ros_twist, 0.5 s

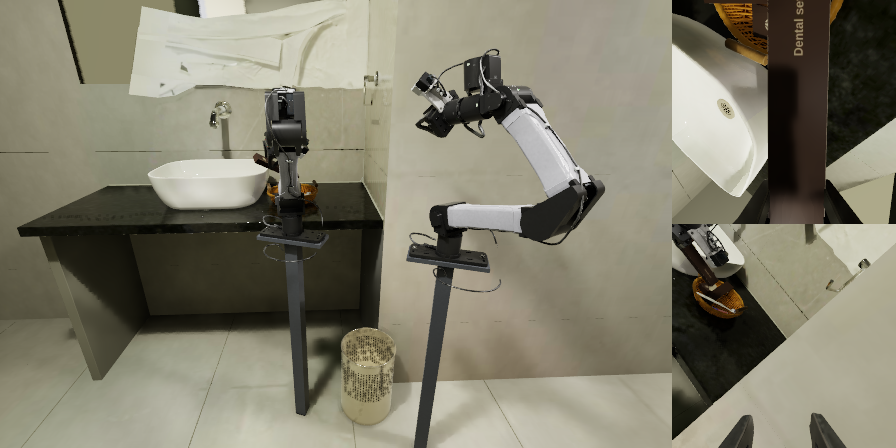R 90 -128 356, 67 71 -22, 65 -42 63, 37. L 161 376 194, 23 48 -84, -63 -59 -51, 30. Camera -856 -182 431, 88 28 -38, 30 -95 0

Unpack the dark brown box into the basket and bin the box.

right_twist: {linear: {x: 0.000, y: 0.000, z: 0.002}, angular: {x: 0.00, y: -0.01, z: 0.00}}
right_gripper: {position: 0.038}
left_twist: {linear: {x: 0.041, y: -0.165, z: -0.026}, angular: {x: -0.22, y: -0.06, z: -0.64}}
left_gripper: {position: 0.000}
